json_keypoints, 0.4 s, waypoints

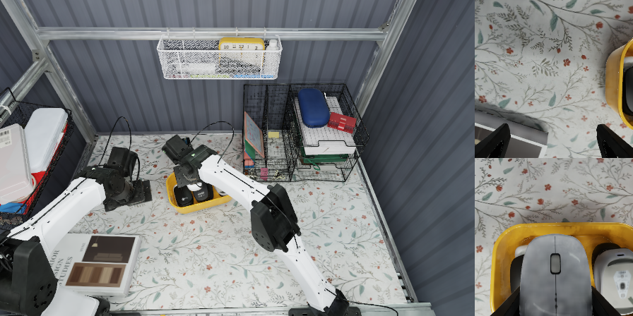R 426 81 129, 49 13 -86, 27 -96 1, 57. L 335 264 135, 35 10 -93, 27 -96 0, 88. Camera -118 -50 886, 63 -2 -77, -2 -100 1
{"right": {"points": [367.5, 65.2, 232.6, 415.4, 117.9, 128.6, 436.1, 43.5, 129.1]}, "left": {"points": [292.6, 251.8, 246.2, 349.4, 211.4, 134.5, 320.5, 315.9, 134.6]}}

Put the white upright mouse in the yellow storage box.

{"right": {"points": [368.8, 70.2, 188.4, 422.9, 102.4, 84.6, 432.7, 67.1, 85.3]}, "left": {"points": [292.6, 251.8, 246.2, 349.6, 211.0, 134.5, 320.4, 316.3, 134.6]}}
